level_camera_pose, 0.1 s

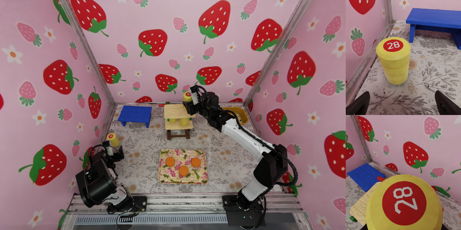R 85 562 569, -50 32 80, 84 -2 54, 56. L -382 826 407, -14 39 91, 99 0 15, 94. Camera 893, 0 77 64, 100 0 0
R521641392450532580584498554056 L405706352486539591599500515094

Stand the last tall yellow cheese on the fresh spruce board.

R521641392450532580584498554045 L402704353486535593599500515095
